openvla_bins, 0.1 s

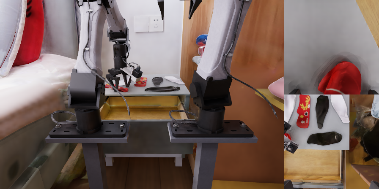R 121 -282 622, 3 66 75, 100 -2 -3, 92. L -96 -37 826, 2 94 34, -59 28 -75, 79. Camera 594, -3 -94 -35

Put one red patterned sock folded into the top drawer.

128 128 128 128 128 128 255 128 128 128 128 128 127 204
